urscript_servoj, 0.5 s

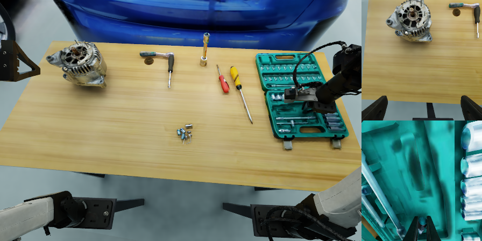R joints -20 120 85 -55 1 -100, 361 -445 24, -1 0 -100, 99 -17 -1, 12. L joints 13 78 98 -83 6 12, 279 357 316, 46 0 -89, -1 -100 -1, 94. Camera 57 -3 575, 41 3 -91, 4 -100 -2
servoj([-0.3539, 2.0941, 1.4819, -0.9621, 0.0091, -1.7519]) # right
rq_move(223) # right
servoj([0.2277, 1.3595, 1.7116, -1.4549, 0.1031, 0.2135]) # left
rq_move(0) # left

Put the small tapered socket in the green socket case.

servoj([-0.3539, 2.0916, 1.4809, -0.9703, 0.0006, -1.7488]) # right
rq_move(234) # right
